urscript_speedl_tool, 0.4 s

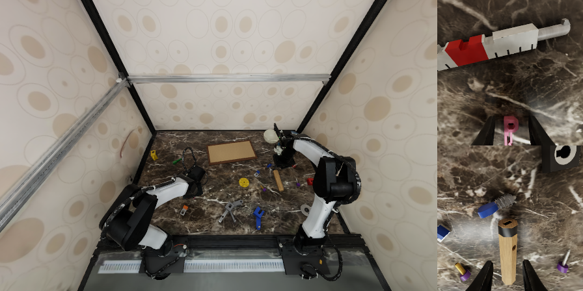R 353 724 429, 0 100 0, 100 0 2, 31. L -140 784 303, -5 97 24, 96 -2 27, 38. Camera 799, 0 77 63, 100 0 0

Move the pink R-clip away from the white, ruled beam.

speedl(in_tool([0.000, 0.000, 0.000, 0.00, 0.00, 0.00]), a=5) # right
rq_move(173) # right
speedl(in_tool([-0.001, -0.004, 0.002, 0.02, 0.00, 0.00]), a=5) # left
rq_move(202) # left
